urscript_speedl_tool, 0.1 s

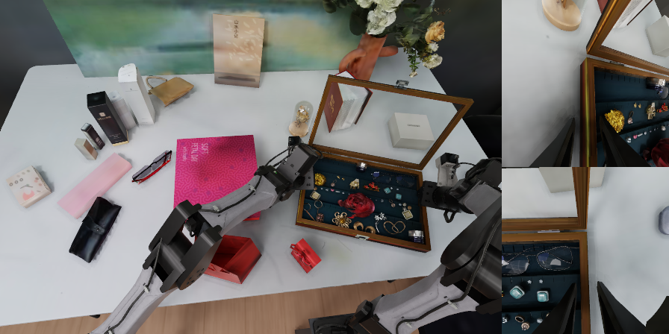R 525 716 350, 13 86 50, 98 -1 -22, 32. L 179 731 415, 45 73 52, 89 -42 -19, 36. Camera 758, 2 86 52, 100 -3 0

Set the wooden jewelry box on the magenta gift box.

speedl(in_tool([0.002, 0.004, -0.001, 0.01, 0.01, -0.06]), a=5) # right
rq_move(170) # right
speedl(in_tool([0.000, 0.000, 0.000, 0.00, 0.00, 0.00]), a=5) # left
rq_move(157) # left
